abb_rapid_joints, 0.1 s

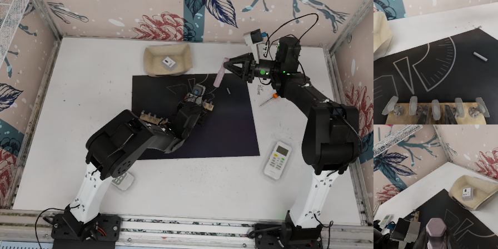R joints 5 123 87 10 -70 3, 500 -103 189, 22 96 -15, 84 -26 -47, 19. L joints -42 128 63 39 -19 -10, 445 -20 27, 85 -32 -43, -35 -94 0, 17. Camera -41 17 891, 42 0 -91, 5 -100 2
T_ROB_R: MoveAbsJ [4.9,123.0,87.2,9.7,-70.1,3.0], vmax, fine, tool0;
T_ROB_R: g_MoveTo 19.4;
T_ROB_L: MoveAbsJ [-42.3,128.5,62.9,38.8,-19.2,-9.5], vmax, fine, tool0;
T_ROB_L: g_MoveTo 17.4;

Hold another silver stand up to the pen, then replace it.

T_ROB_R: g_MoveTo 6.6;
T_ROB_L: MoveAbsJ [-42.3,128.4,62.9,38.5,-19.1,-9.5], vmax, fine, tool0;
T_ROB_L: g_MoveTo 18.2;
